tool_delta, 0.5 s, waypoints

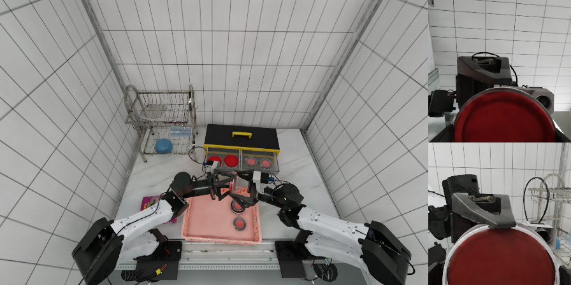R 80 595 300, -94 -21 26, 26 3 96, 92. L 72 591 300, 99 -10 12, -11 -99 7, 81. Camera 886, 0 77 64, 100 0 0

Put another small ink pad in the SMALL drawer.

R470500461491476509499 L541486496525515531489
